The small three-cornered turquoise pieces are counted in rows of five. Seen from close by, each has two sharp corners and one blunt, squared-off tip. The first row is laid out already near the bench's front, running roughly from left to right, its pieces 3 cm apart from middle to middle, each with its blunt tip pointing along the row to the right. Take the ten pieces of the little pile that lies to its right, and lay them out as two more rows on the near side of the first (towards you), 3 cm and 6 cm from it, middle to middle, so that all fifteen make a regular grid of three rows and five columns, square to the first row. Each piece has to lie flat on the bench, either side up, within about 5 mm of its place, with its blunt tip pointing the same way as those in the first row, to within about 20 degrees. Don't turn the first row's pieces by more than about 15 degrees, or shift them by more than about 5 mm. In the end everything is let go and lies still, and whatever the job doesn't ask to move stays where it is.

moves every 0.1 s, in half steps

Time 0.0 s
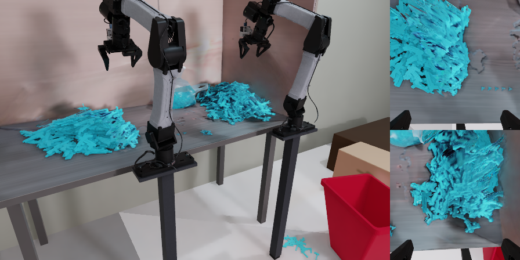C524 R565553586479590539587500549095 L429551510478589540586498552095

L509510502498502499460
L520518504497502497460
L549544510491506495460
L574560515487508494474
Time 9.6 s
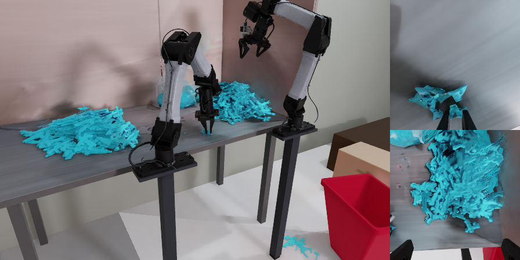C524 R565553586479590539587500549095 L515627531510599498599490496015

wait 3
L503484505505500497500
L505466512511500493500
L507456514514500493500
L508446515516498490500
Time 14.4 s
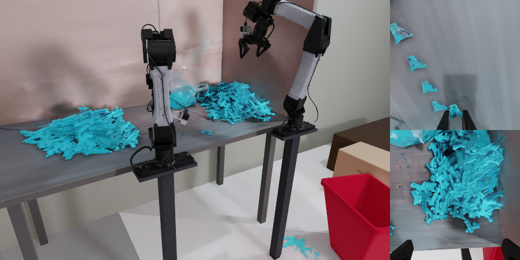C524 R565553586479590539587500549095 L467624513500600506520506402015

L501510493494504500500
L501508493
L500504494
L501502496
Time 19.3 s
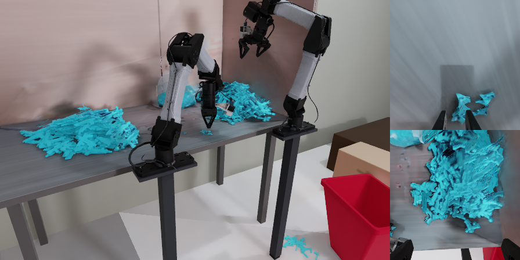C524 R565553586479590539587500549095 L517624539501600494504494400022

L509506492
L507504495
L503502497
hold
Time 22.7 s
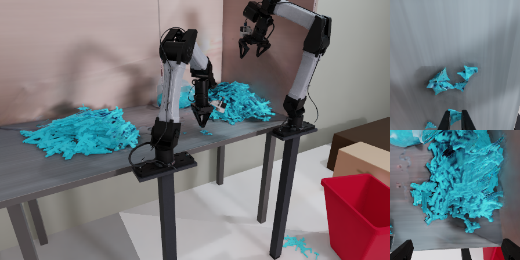C524 R565553586479590539587500549095 L506620530502600492547492412013

L390472477521354500500
L392474484525350498500
L391474489528348498500
L394480491528352498500
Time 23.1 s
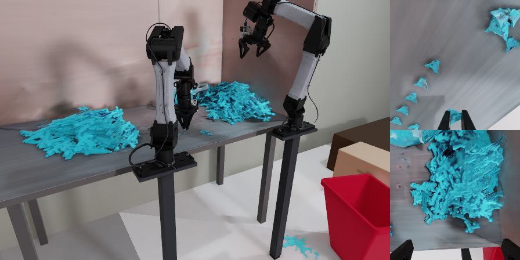C524 R565553586479590539587500549095 L488619522504600498594495467013

L396484493527356496500
L413494497523380498500
L428502501521400500500
L454514508514436502500
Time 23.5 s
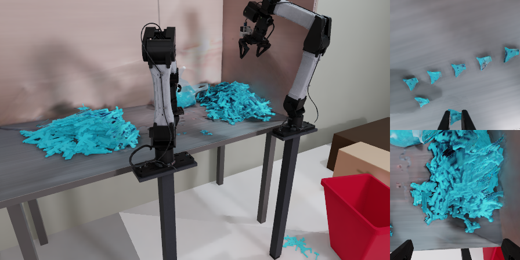C524 R565553586479590539587500549095 L475621516504600503597495525013

L471522509507462504500
L481520513505480504500
L485522508500488506500
L486510507503492505500
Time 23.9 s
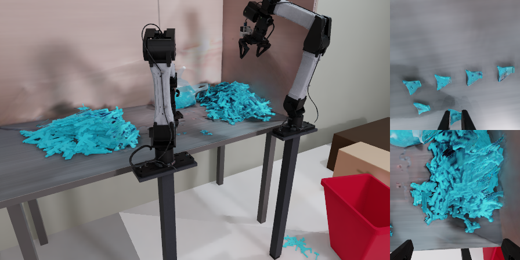C524 R565553586479590539587500549095 L474625515504600500593496535013

L485500508506494505500
L485494511509496505500
L485492511509496505500
L485492511509496505500
L485492511509496505500
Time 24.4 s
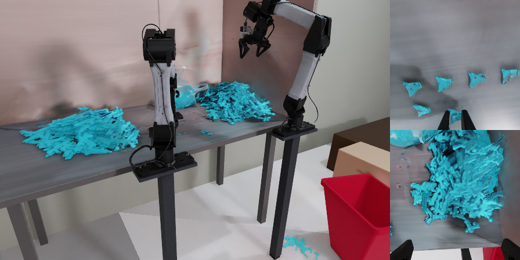C524 R565553586479590539587500549095 L474626515504600500593496537013

L488494511509498505500
L491492508509500505500
L494492508507500504500
L495494506
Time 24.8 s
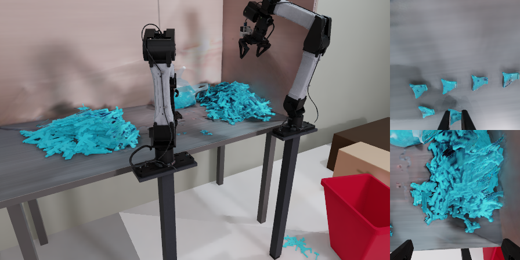C524 R565553586479590539587500549095 L472625516502600503593497537013

L497498503
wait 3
L501506498496498499500
L501510496493494499500
L501514493493494499500
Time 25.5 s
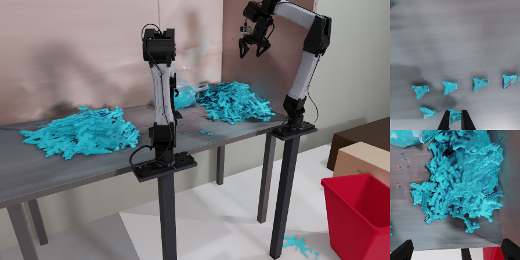C524 R565553586479590539587500549095 L472625516502600503592497538013

L501516493490496499500
L501514493493498499500
L500514494493498499500
L501510496
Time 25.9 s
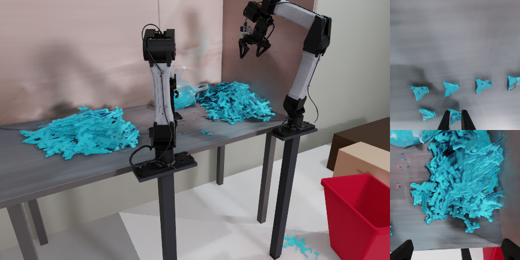C524 R565553586479590539587500549095 L472626516502600501592498539013

L501508496
L501508496
L501508496
L501508496
L500506497
hold
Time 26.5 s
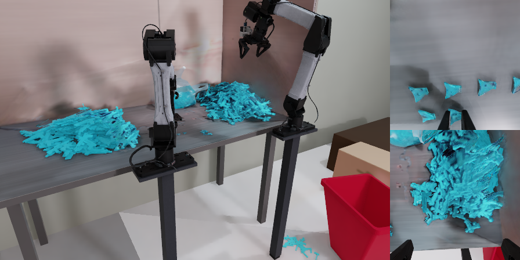C524 R565553586479590539587500549095 L472627515502600499592499540013

hold
hold
hold
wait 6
L500498503500500500507
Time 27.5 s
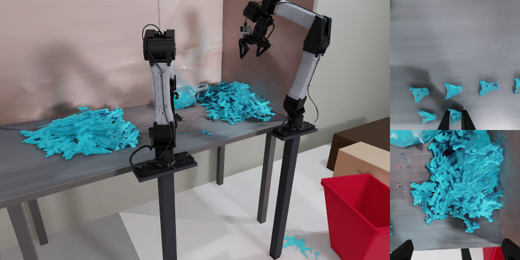C524 R565553586479590539587500549095 L472628515502600499592499540014

L500498503500500500507
hold
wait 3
L501482508510500501500
L500464518518500500500
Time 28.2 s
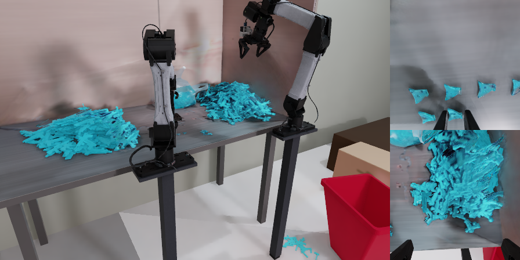C524 R565553586479590539587500549095 L472627516502600501592498540019

L504450520520504501500
L510442516517508501500
L535444514507530501500
L559446511502552501500
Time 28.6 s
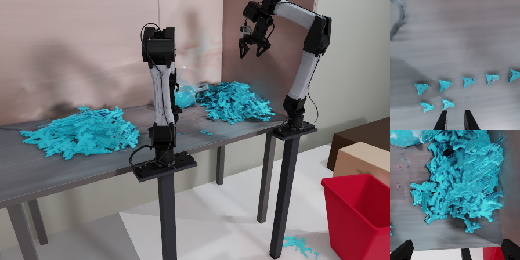C524 R565553586479590539587500549095 L474619520502600509594495535019

L597466512496588505500
L619484515495612506500
L632504518492628509500
L633514519494634510500
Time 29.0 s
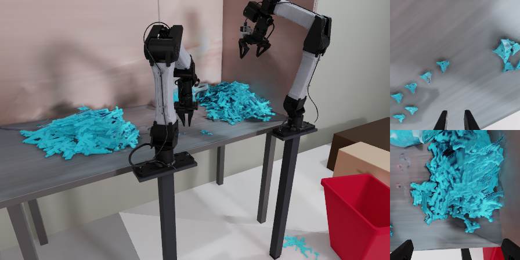C524 R565553586479590539587500549095 L494616525503600506598498481019

L630514524497634510500
L624512527498634509500
L598512523499614507500
L576514515499594507500
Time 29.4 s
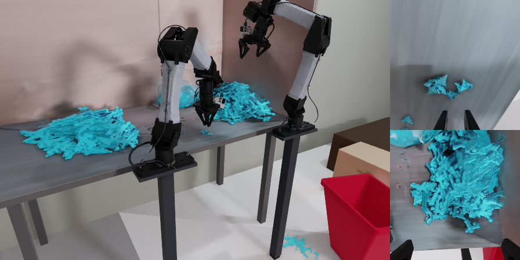C524 R565553586479590539587500549095 L515618531504600504569500427019

L538526501498562506500
L518534494496540505500
L505538491496524505500
L502536491497516503500
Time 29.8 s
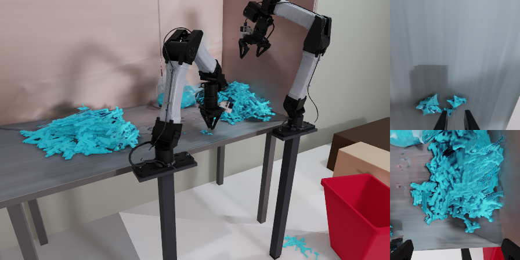C524 R565553586479590539587500549095 L518622532502600502554500416019

L502528491497510503500
L500522487497508503500
L500516487497508503500
L500512487499508502500
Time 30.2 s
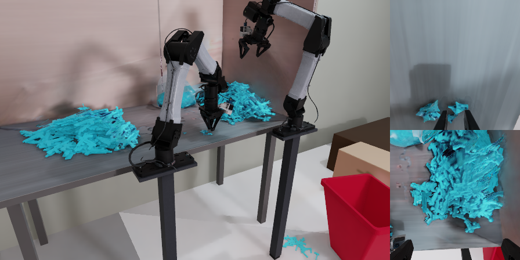C524 R565553586479590539587500549095 L519624532502600502553500415019

L500512484496508502500
L499512483496506502500
L499510486496506502500
L501508490
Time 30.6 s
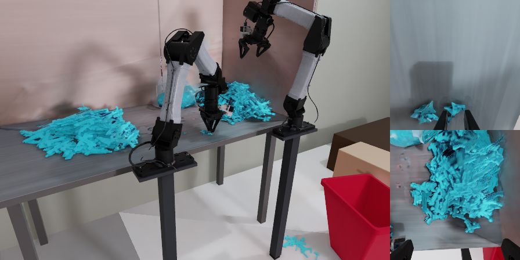C524 R565553586479590539587500549095 L518625531502600501551500414019

L501504496
hold
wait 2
L498506499
L497512497499498502500
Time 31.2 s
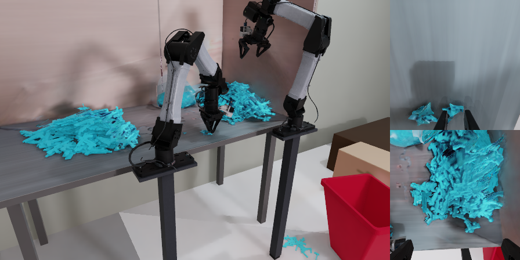C524 R565553586479590539587500549095 L518626530501600500550500413019

L497514497497498503500
L497514497496498502500
L498510499
hold
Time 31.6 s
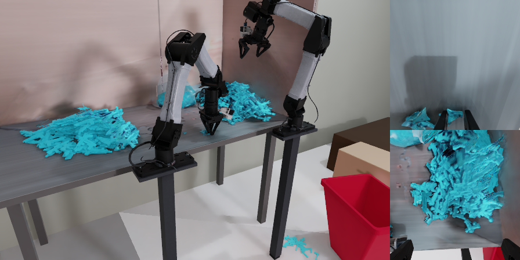C524 R565553586479590539587500549095 L518628530500600498550499414019

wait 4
L499502502499498502491
L499502502499498502491
L500502500499498502494
hold
